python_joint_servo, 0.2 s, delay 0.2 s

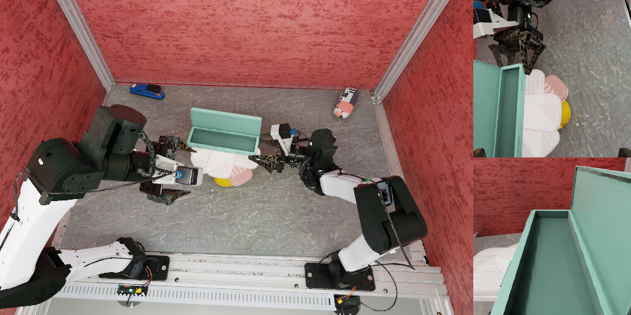R joints 19 93 39 54 -61 0, 308 -37 214, 15 99 -2, 99 -15 -2, 66. L joints -41 63 99 -81 17 60, 139 112 374, 30 -67 -68, -87 11 -48, 84. Camera -139 2 916, 51 1 -86, 4 -100 1
right.servo_j([0.334, 1.617, 0.673, 0.941, -1.071, 0.004])
right.gripper.move(0.066)
left.servo_j([-0.722, 1.099, 1.728, -1.420, 0.296, 1.048])
left.gripper.move(0.084)

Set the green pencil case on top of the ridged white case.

right.servo_j([0.338, 1.658, 0.622, 1.039, -1.062, 0.000])
right.gripper.move(0.053)
left.gripper.move(0.085)
